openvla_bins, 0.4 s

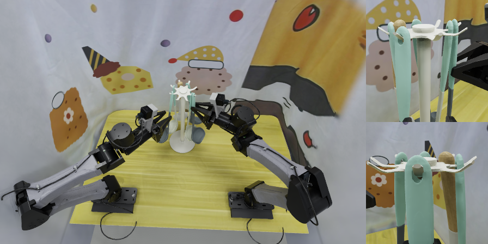R 47 -59 725, -90 -43 11, 42 -76 49, 19. L -64 -22 696, 71 -59 39, 70 61 -38, 30. Camera 926, 1 -54 -84

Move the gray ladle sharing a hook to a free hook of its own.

135 129 122 133 128 133 16 128 128 128 128 128 128 84
